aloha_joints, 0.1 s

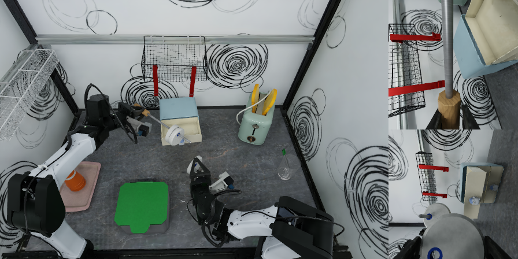R joints 64 81 22 60 55 90, 266 -71 197, 99 15 1, 1 0 -100, 74. L joints -9 97 77 -5 30 103, 476 135 267, 69 -63 -34, -25 24 -94, 22. Camera -132 -48 895, 63 -2 -77, -2 -100 1
[-0.163, 1.685, 1.344, -0.080, 0.519, 1.790, 0.25, 1.118, 1.412, 0.379, 1.045, 0.965, 1.571, 0.82]

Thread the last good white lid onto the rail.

[-0.163, 1.685, 1.344, -0.080, 0.519, 1.790, 0.00, 1.118, 1.403, 0.395, 1.037, 0.964, 1.570, 0.67]
